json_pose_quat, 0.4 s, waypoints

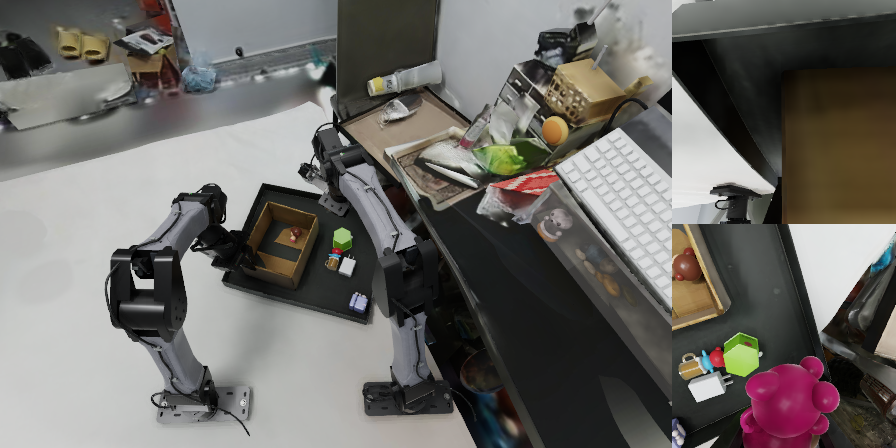R 433 -95 177, 31 -8 -95, 78 -56 30, 44. L 309 138 75, -15 -46 -87, 93 -37 3, 3. Camera -85 -50 945, 51 -3 -86, -3 -100 2
{"right": {"position": [0.433, -0.095, 0.177], "rotation": [0.107, 0.874, 0.458, 0.122], "gripper": 0.044}, "left": {"position": [0.309, 0.138, 0.075], "rotation": [0.154, 0.803, 0.541, -0.199], "gripper": 0.003}}

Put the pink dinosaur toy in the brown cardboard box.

{"right": {"position": [0.402, -0.017, 0.178], "rotation": [0.034, 0.892, 0.411, 0.184], "gripper": 0.000}, "left": {"rotation": [0.153, 0.802, 0.541, -0.199], "gripper": 0.000}}
